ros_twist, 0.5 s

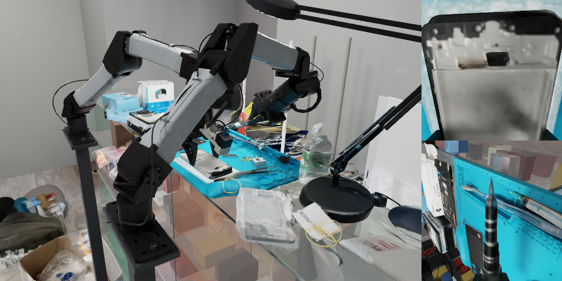R 448 -88 95, -13 75 -65, 9 -64 -76, 14. L 254 -123 25, 0 -6 -100, -100 -7 1, 74. Camera -141 -825 371, 48 81 -34, 86 -51 0

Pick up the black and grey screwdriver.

right_twist: {linear: {x: 0.000, y: 0.000, z: 0.000}, angular: {x: 0.00, y: 0.00, z: 0.00}}
right_gripper: {position: 0.000}
left_twist: {linear: {x: -0.001, y: -0.001, z: 0.003}, angular: {x: -0.01, y: 0.00, z: 0.00}}
left_gripper: {position: 0.092}
